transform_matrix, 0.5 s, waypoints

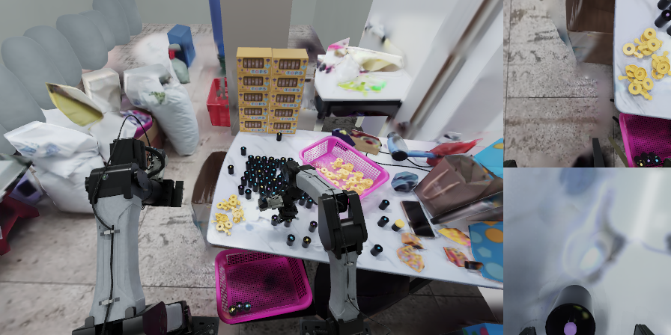R 386 -67 48, -9 37 -93, 96 26 1, 63. L 276 276 318, 50 1 -87, 0 -100 0, 92. Camera -96 19 846, 68 2 -74, 3 -100 0
right matrix: -0.250 0.964 -0.086 0.386 0.893 0.264 0.365 -0.067 0.375 0.014 -0.927 0.048; gripper: 0.063
left matrix: 0.867 0.003 0.499 0.276 0.000 -1.000 0.005 0.276 0.499 -0.004 -0.867 0.318; gripper: 0.092

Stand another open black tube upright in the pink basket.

right matrix: -0.251 0.961 -0.112 0.376 0.893 0.275 0.357 -0.065 0.374 -0.010 -0.927 0.042; gripper: 0.064
left matrix: 0.866 0.003 0.499 0.276 0.000 -1.000 0.005 0.276 0.499 -0.004 -0.866 0.318
